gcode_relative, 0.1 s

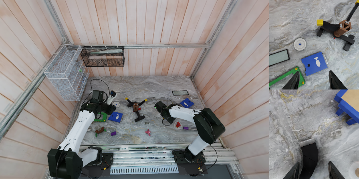R 281 -231 26, 32 -40 -86, -77 -64 1, 50. L 299 212 178, 49 -35 -79, -58 -81 0, 52. Camera -117 59 880, 63 -1 -78, -2 -100 0

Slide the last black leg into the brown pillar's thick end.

T1 G91 G1 X1.0 Y-1.5 Z-2.9 A0.0 B0.0 C0.0 S50.4
T2 G91 G1 X0.0 Y0.0 Z0.0 A0.0 B0.0 C0.0 S52.0
